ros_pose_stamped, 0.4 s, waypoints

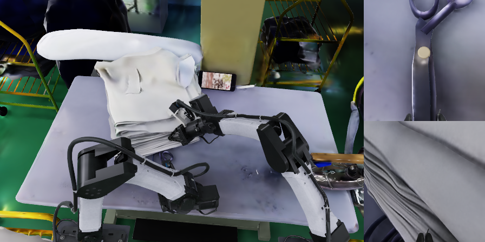R 379 136 50, 6 79 -62, 82 -39 -41, 0. L 170 119 25, 56 27 -78, 42 -91 -2, 20. Camera -297 34 948, 65 6 -76, 8 -100 -1
right_pose: {position: {x: 0.3791, y: 0.1355, z: 0.0498}, orientation: {x: -0.801, y: -0.408, z: -0.229, w: 0.374}}
right_gripper: {position: 0.0000}
left_pose: {position: {x: 0.1697, y: 0.1190, z: 0.0252}, orientation: {x: -0.923, y: -0.200, z: -0.319, w: 0.078}}
left_gripper: {position: 0.0203}

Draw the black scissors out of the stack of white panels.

right_pose: {position: {x: 0.3785, y: 0.1336, z: 0.0474}, orientation: {x: -0.802, y: -0.407, z: -0.227, w: 0.374}}
left_pose: {position: {x: 0.1424, y: 0.0959, z: 0.0218}, orientation: {x: -0.943, y: -0.192, z: -0.268, w: 0.053}}
left_gripper: {position: 0.0000}
